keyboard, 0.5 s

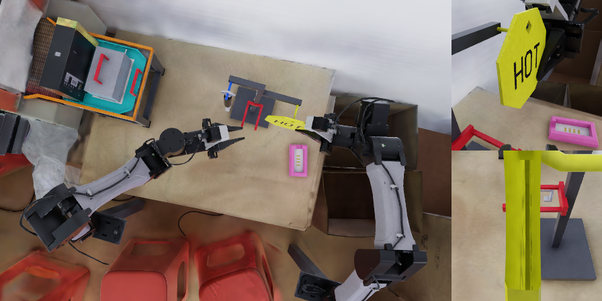R 203 833 109, -84 49 23, 26 0 97, 4. L 31 796 93, 98 11 19, 19 0 -98, 23. Camera 1010, 0 100 6, 100 0 0

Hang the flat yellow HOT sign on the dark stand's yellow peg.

R> w1 x4
